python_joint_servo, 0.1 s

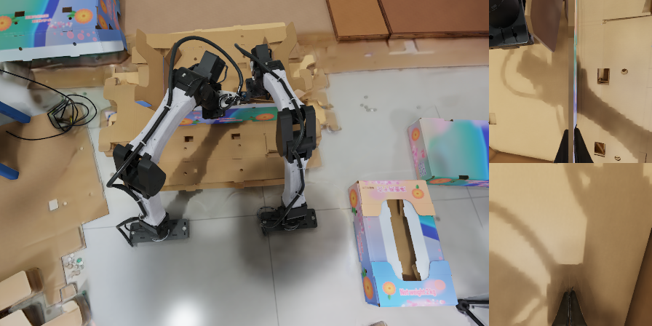R joints 8 120 103 -51 0 0, 491 -157 115, 37 6 -93, 15 -99 0, 0. L joints -33 106 110 -72 7 59, 347 -17 236, 25 -30 -92, -96 0 -27, 3. Camera -151 -29 1017, 36 -6 -93, -8 -100 3
right.servo_j([0.148, 2.100, 1.791, -0.882, 0.008, -0.002])
right.gripper.move(0.000)
left.servo_j([-0.572, 1.848, 1.916, -1.254, 0.126, 1.023])
left.gripper.move(0.003)

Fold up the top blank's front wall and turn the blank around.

right.servo_j([0.151, 2.113, 1.794, -0.900, 0.011, 0.002])
left.servo_j([-0.537, 1.932, 2.051, -1.349, 0.166, 1.036])
left.gripper.move(0.000)
